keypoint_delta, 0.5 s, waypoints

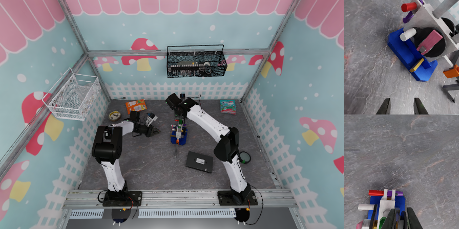R 76 689 560, 17 80 58, 99 -15 -8, 15. L -94 809 508, 84 51 17, 45 -51 -73, 28. Camera 876, 0 78 63, 100 0 0

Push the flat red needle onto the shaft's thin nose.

R619499554466522463478521482 L500500500502497497498502504
